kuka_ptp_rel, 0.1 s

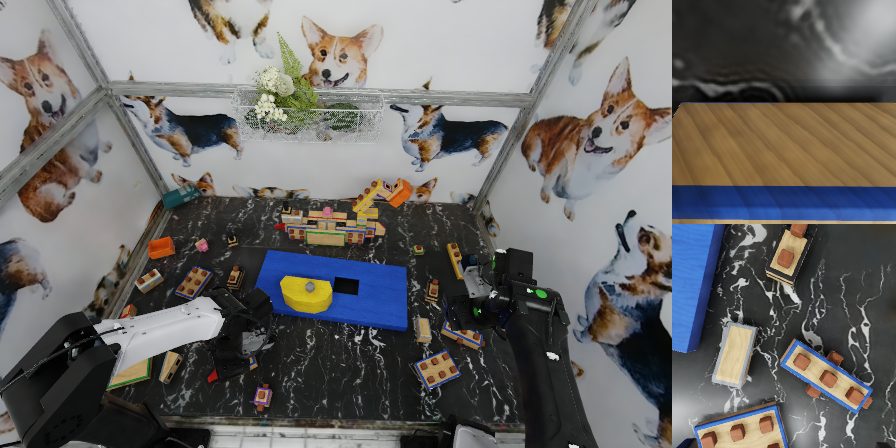R joints -17 66 60 -63 -9 -20, 248 -349 166, 37 4 -93, 12 -99 0, 77. L joints -38 91 49 -59 -6 22, 166 196 26, -9 20 -98, -87 -50 -2, 64. Camera -49 -51 803, 65 0 -76, 2 -100 2

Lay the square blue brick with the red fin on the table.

R: GRIP(77.7)
L: PTP_REL {A1 0.12, A2 0.11, A3 0.15, A4 -0.01, A5 0.12, A6 -0.10}
L: GRIP(23.0)
